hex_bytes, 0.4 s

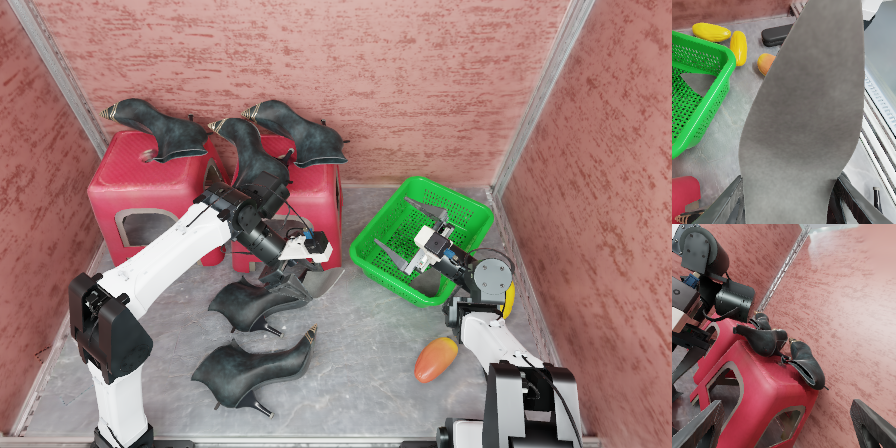R 114 553 454, -81 -26 53, 58 -53 62, 89. L -41 660 390, 69 67 -28, -30 -8 -95, 64. Camera 891, 1 78 63, 100 -1 0

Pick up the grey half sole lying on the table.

8833398DE9A48D9B570FD7FA81C5F8904A028F0603
